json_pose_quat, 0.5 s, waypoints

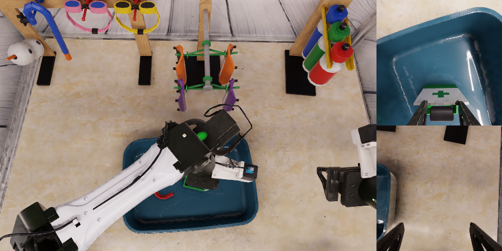R 252 -329 218, 52 6 -85, 10 -100 -1, 87. L 256 -65 113, -9 -33 -94, -98 21 2, 42. Camera 154 -4 754, 34 1 -94, 2 -100 0
{"right": {"position": [0.252, -0.329, 0.218], "rotation": [0.018, -0.962, -0.045, -0.269], "gripper": 0.087}, "left": {"position": [0.256, -0.065, 0.113], "rotation": [0.142, 0.622, -0.763, 0.102], "gripper": 0.042}}

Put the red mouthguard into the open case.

{"right": {"gripper": 0.088}, "left": {"position": [0.261, -0.039, 0.171], "rotation": [0.141, 0.624, -0.761, 0.110]}}
